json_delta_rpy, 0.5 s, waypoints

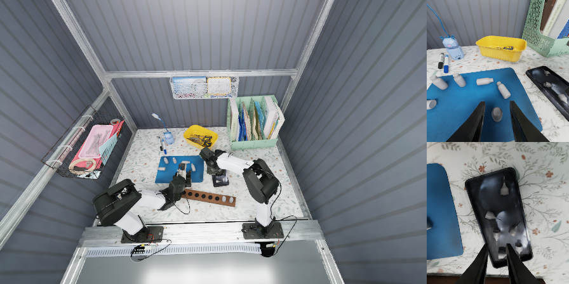R 319 -82 57, 29 -6 -96, -13 -99 2, 27. L 312 98 81, 92 -17 -35, -18 -98 -1, 41. Camera -130 -60 892, 63 -1 -77, -3 -100 -1

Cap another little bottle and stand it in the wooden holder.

{"right": {"position": {"x": 2.1, "y": 5.1, "z": -34.5}, "rotation": {"roll": 0.5, "pitch": -0.5, "yaw": 0.5}, "grip": 0.30}, "left": {"position": {"x": 0.3, "y": 0.3, "z": -40.1}, "rotation": {"roll": -0.6, "pitch": -0.8, "yaw": 0.5}}}
